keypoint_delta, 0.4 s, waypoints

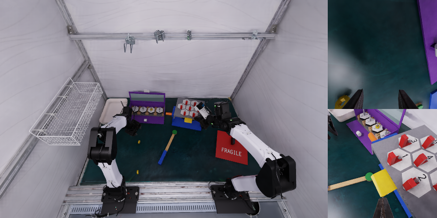R 197 659 496, -61 58 54, 66 0 75, 0. L -194 831 516, 25 93 26, 50 -36 79, 41. Camera 887, 0 75 66, 100 0 0

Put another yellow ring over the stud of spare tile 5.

R500500500503500503497500497 L480491470514507473542488445
